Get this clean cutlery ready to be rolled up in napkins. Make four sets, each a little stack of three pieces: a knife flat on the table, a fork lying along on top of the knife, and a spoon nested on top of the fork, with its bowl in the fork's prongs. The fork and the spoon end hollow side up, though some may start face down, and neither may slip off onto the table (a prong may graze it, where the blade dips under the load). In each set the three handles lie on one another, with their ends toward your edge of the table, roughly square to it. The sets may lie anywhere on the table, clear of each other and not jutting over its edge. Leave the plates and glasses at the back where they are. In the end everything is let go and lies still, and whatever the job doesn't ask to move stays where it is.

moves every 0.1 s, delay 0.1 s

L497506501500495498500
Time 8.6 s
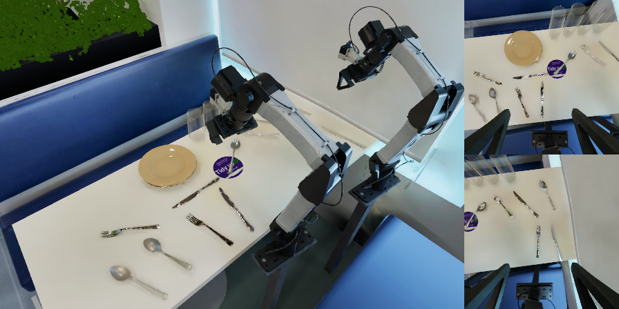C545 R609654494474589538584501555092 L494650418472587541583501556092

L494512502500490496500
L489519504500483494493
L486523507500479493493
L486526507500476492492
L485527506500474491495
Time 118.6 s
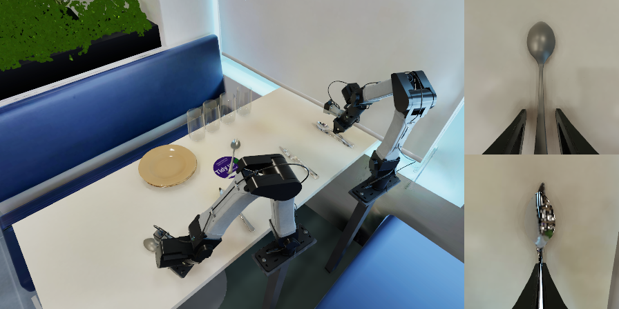C545 R618723505480595526575498566007 L456728356459587526553500585045

hold
hold
L499500500500500500460
L500500500500500500460
L500500500500500500479
L500500500500500500489
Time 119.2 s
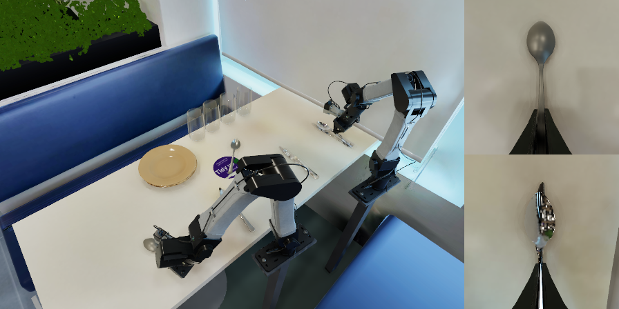C545 R618723505480595526575498566007 L456728356459588526553499585012

L500500499500500500489
L500500500500500500489
L500485500
L500470500
L497468499
L489456498498500506490
L486448499499500507490
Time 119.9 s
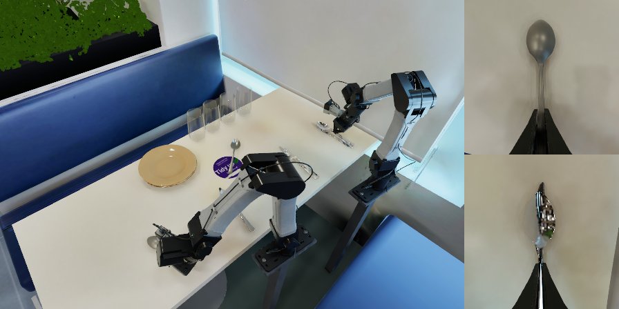C545 R618723505480595526575498566007 L459724357465589528553494585012

L486440501499500508490
L485451501499500509490
L483462514503500509490
L483469528508500507490
L481474541512500507490
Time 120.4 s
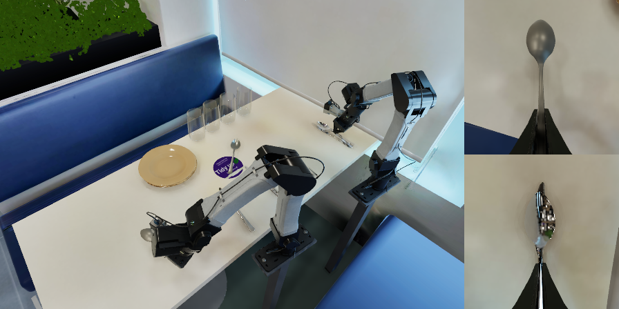C545 R618723505480595526575498566007 L457713359462588529552494585012

L478475547514499509490
L479478548515498509490
L486484550516498506490
L493488551517499503490
L495488551518499502490
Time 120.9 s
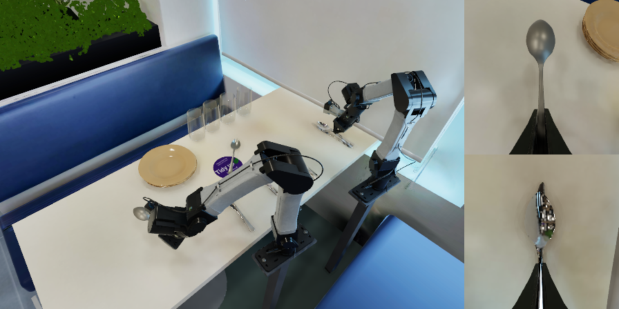C545 R618723505480595526575498566007 L449710376454578541552486584012

L498488551518500500490
L501490551519501499490
R500500500499500500539 L504491552519502498490
R500500500499501500539 L508492552519502496490
R500499500500500500524 L511493552518503494490
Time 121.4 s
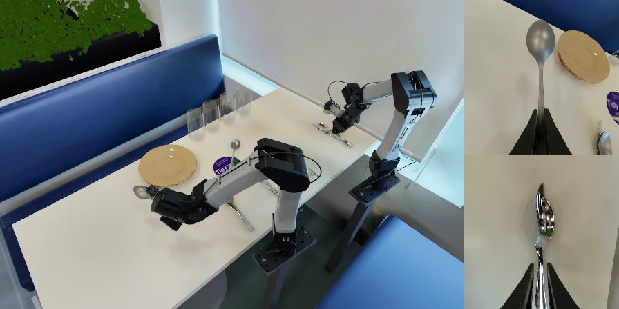C545 R618723505480595526575498566044 L448707395452567557553470579012

L513494550518503493490
R500485500499500500500 L515494549518504492490
R500470500 L518495548517505492490
R499468506 L515496534512504493490
R491457519508502505500 L516496530511504493490
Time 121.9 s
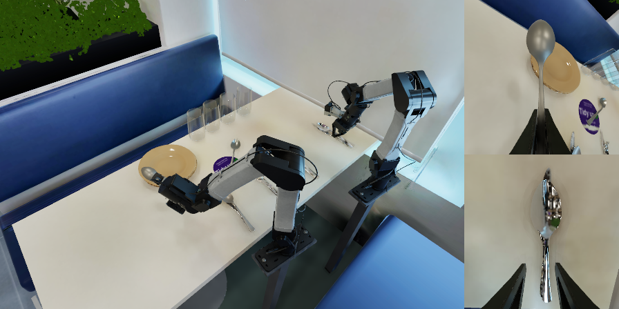C545 R619720502481596520575501566045 L452706412459557571554452569012

R486453518506504508500 L516494531512504494490
R484455517505505509500 L516494531511505494490
R473464520507507515500 L521495534511506492490
R464475521507509520500 L524493537512507492490
R457482522506511525500 L529492541513509490490
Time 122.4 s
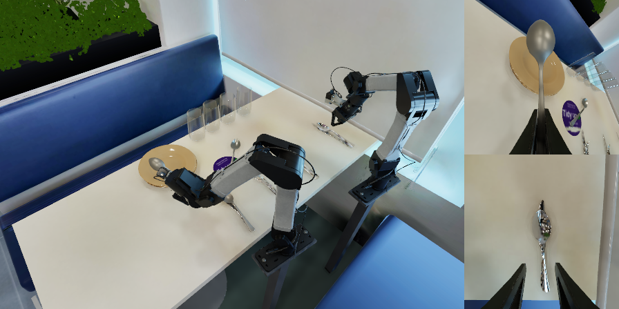C545 R614710509473592527580506560045 L457704423465549580554441560012

R453487518503511527500 L532493541514509489490
R453493510498510528500 L534493538514509488490
R454500502493508528500 L537493536513510486490
R454502497490507528500 L538493534512511485490
R454499495489505528500 L539492533511511486490
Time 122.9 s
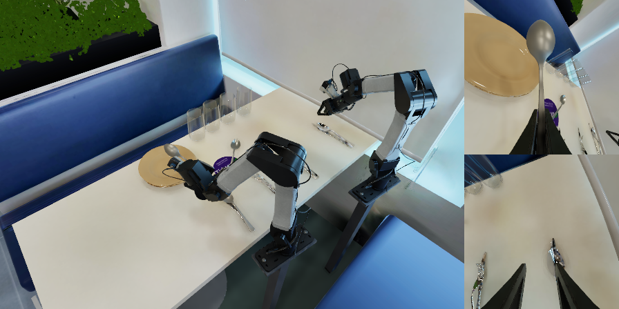C545 R598705519449576540581527552045 L469701437480538590552426543012

R455497492488504528500 L541492531510512486490
R456496490487503528500 L543492529509512486490
R457495486485501528496 L544492526509512485490
R458495483484499528500 L545492524508513485490
R460494478482496527500 L546493521507513484490
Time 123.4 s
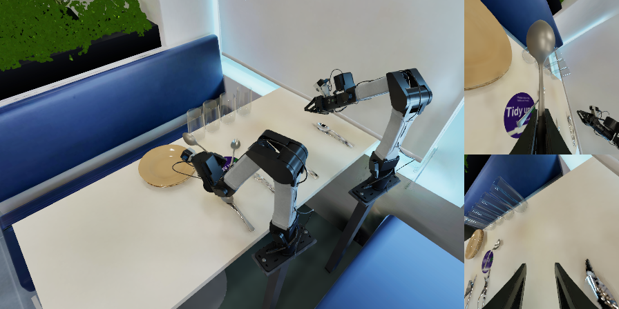C545 R583702520427556539568557546042 L484698448498527596545414525012

R462494475481494526500 L547493520506514484490
R464493471480492524500 L548493517505514484490
R465492468479490523500 L548493515504515485490
R468492464478488522500 L549492512504515485490
R470492462477487520500 L549492510503515485490
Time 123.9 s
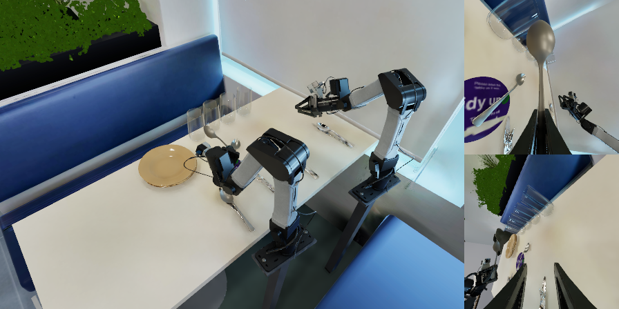C545 R570696514410533527542581541042 L502695455519518597533406511012

R474493458476485518500 L550493507502516484490
R476493455475483516500 L550494505501516485490
R480495452475481514500 L550494502500516485490
R483496450475479512500 L550494500499517485490
R488498448475478509500 L550493499498517486490
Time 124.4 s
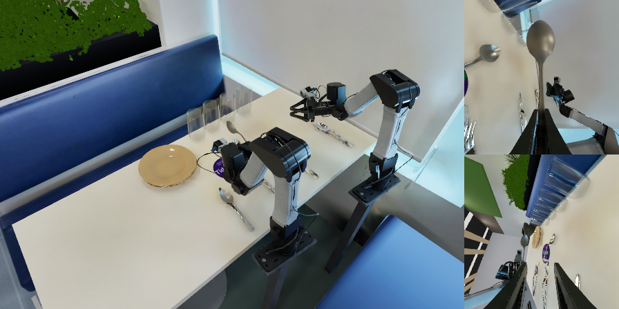C545 R561692501401513504514595529042 L520692456540509591518402502012

R491498447475477506500 L549494498498517486490
R494500459481482503500 L535495498498512490490
R496501462483483501500 L530497499497510490490
R497501465485484501500 L529496499498509492490
R498501465486484501500 L530496500499510492490
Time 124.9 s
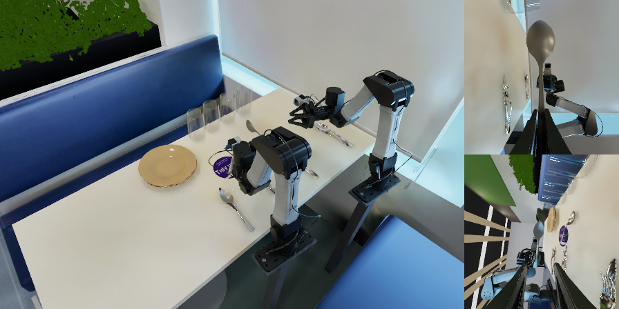C545 R558689487402504481501599513042 L534690456555504584505400501012

R498503471487487499500 L523497500499508494490
R496505476488490498500 L517499504498505495490
R493503481492493498500 L515499506499503497490
R492504483493494498500 L513497508
R493503485495495498500 L510496510
